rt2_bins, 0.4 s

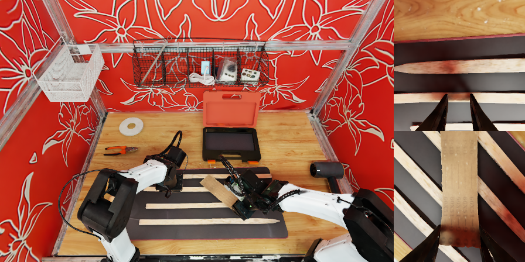R 209 -92 33, 24 25 -94, 71 -71 -1, 58. L 294 180 20, 20 0 -98, -2 -100 -1, 37. Camera -124 69 875, 65 0 -76, -1 -100 -1

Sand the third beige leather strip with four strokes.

0 138 134 147 130 127 150 144 128 128 128 128 128 128 157
